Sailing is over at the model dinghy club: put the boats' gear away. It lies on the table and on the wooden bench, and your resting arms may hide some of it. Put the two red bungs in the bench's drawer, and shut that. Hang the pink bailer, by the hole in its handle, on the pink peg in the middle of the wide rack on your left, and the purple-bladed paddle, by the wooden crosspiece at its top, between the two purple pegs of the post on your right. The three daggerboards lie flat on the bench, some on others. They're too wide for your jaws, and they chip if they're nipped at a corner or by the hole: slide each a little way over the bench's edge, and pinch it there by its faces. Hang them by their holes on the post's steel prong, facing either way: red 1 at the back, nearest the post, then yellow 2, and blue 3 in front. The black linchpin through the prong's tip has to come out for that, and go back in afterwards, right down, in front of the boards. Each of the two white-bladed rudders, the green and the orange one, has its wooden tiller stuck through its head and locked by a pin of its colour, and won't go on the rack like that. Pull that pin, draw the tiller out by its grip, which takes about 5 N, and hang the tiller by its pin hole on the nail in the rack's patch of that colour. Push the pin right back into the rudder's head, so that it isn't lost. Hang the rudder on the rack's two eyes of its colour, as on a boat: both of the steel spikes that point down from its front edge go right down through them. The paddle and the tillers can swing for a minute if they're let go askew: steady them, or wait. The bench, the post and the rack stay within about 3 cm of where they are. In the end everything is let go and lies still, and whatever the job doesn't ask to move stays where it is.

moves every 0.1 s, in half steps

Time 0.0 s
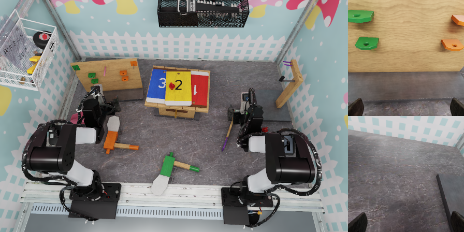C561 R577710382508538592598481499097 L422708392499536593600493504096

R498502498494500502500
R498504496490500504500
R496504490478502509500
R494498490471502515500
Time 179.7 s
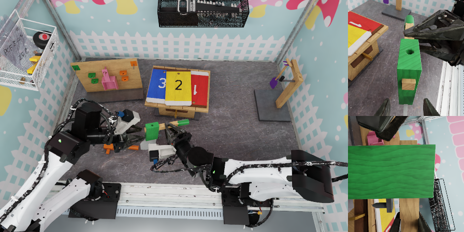C561 R492669337446503584513402512018 L471672328584549524533489406038

L514446505519508485500
L512448503517508485500
L512450503517508487500
L512452503517508487500
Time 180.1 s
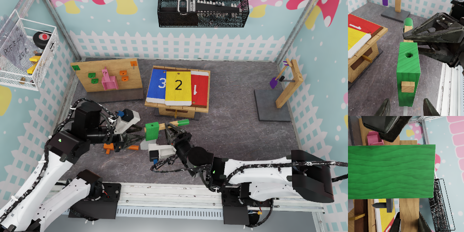C561 R492669337446503584513402512018 L472671328585548524532489406038

L510454504517506487500
L510454504517506487500
L510454504517506487500
L510454504517506487500
L510454504517506487500
L510454504517506487500
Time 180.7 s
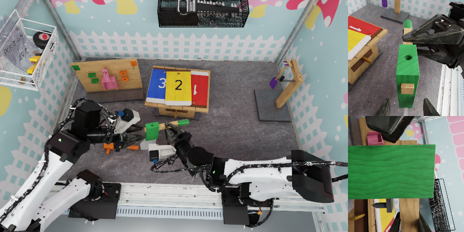C561 R492669337446503584513402512018 L472670328585546524531491406038

L508458504516504489500
L506468502512504491500
L504484502506502496500
L502492500
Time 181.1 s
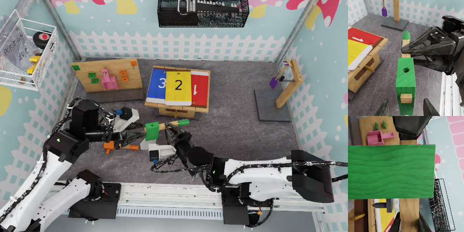C561 R492669337446503584513402512018 L473666329587542524530494405038

L500494500
L500494498
L500494500
L500494500
L500494500
L500494500
L500494500
L500496500
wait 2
L506500502
L510504504
L520510507
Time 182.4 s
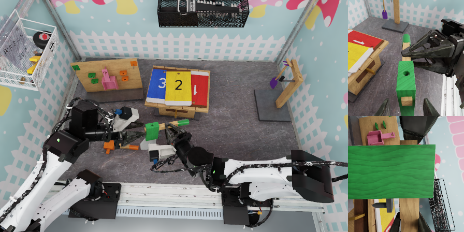C561 R492669337446503584513402512018 L474665329588540525529496404038

L524516509
L527524513494496502500
L517530513492494504500
L513534513490492504500
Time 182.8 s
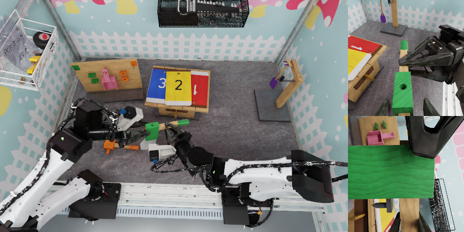C561 R492669337446503584513402512018 L477664329589539524528497404038

L513532511492494504500
L514534509492494504500
L514534509492494504500
L512534509492494504500
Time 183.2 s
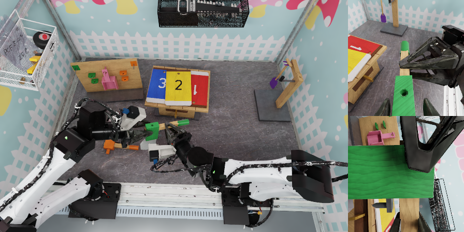C561 R492669337446503584513402512018 L479665330589539524528496404038

L512532509492494504500
L508530508494496504500
L506528506494496504500
L502528504494496506500
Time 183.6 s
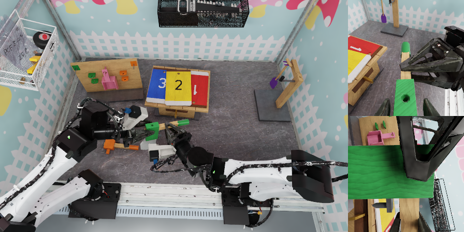C561 R492669337446503584513402512018 L480666331589538525528496404038

L502526504492496506500
L500528502492496506500
L500526502492496506500
L500526502492496504500
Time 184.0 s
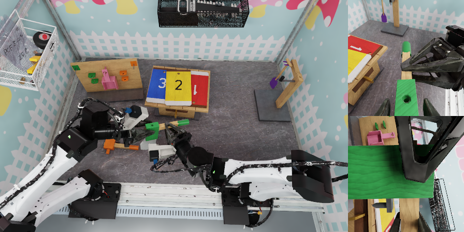C561 R492669337446503584513402512018 L480666331589539525529496404038

L500526502492496504500
L500526502492496504500
L500526502492496504500
L500526502492496506500
L500526502492496506500
L500526502494496506500
L500526500494496504500
L500524500494498504500
L502526502492498504500
L502528502492498506500
L502526500492498504500
L500524500494498504500
L500524500494498504500
L500526500492498504500
L502526500492498504500
L502526500492498504500
L500524500492498504500
L500524500494498504500
L500524500494498504500
L502526500492498504500
L502526500492498504500
L500526500492498504500
L500524500494498504500
L500526500492498504500
L502526500492498504500
L502526500492498504500
L502526500492498504500
L500526500492498504500
L500524500492498504500
L500524500494498504500
L502526500492498504500
L502526500492498504500
L500526500492498504500
L500524500494498504500
L500524500494498504500
L502526500492498504500
L502526500492498504500
L502526500492498504500
L500524500494498504500
L500524500494498504500
L500522500494498504500
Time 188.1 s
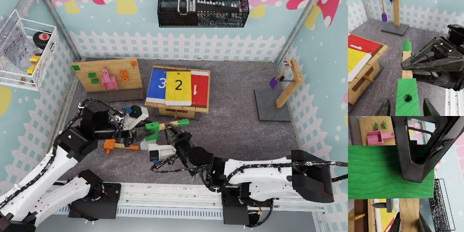C561 R492669337446503584513402512018 L480667331588539525529496404038

L500520500494498504500
L500520500494498504500
L502524498494498504500
L502528498494498504500
L502528498494498504462
L502526500494498504462
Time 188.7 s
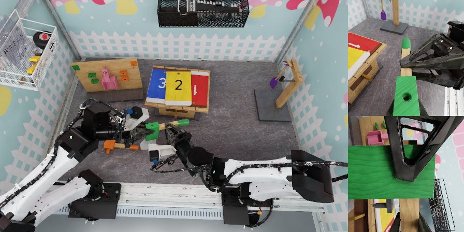C561 R492669337446503584513401512018 L481668331588540525529495404020

L502520500494498504481
L500520500496498504480
L500518500496498504480
L500518500
L500520500494498504490
L500518500496498504490
L500518500
L500518500496498504490
L500518500496498504490
L500520500496498504490
L500518500496498504490
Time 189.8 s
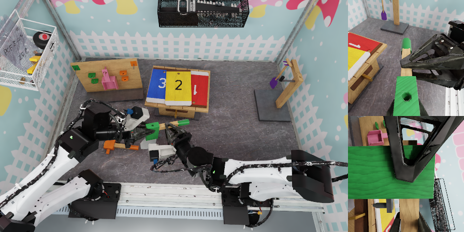C561 R493669337447503585512401512018 L481668331588540525529496404020

L500516500494498502490
L500516498494498502490
L498516498494500502490
L498516498494500504490
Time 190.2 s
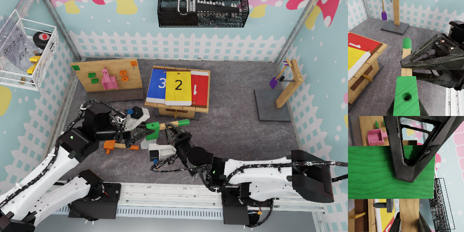C561 R493669337447503585512401512018 L481668331588540525529495405020

L498516498494500504490
L498514498494500504490
L498514498494500504490
L498514498494500504490
L498514498
L498514498
L498514498
L498514498
L498514498
L498512496
L498512496
R498496500 L498510496
R498496500 L498510498
R498496500500500502520 L498510498
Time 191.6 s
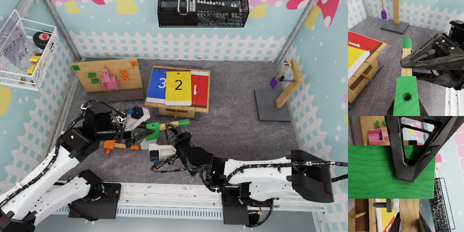C561 R493670337447504585512401512019 L481669331588540525529495405020

R498494500500500502520 L498510496
R498494500500500502517 L498508498
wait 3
R504500492
R509500486
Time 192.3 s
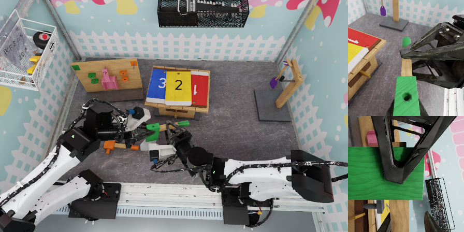C561 R493669337447503585513401511037 L481670331587542524529493405020

R522498465
R538498450
R551482444496498500500
R562468447492498502500 L498500504
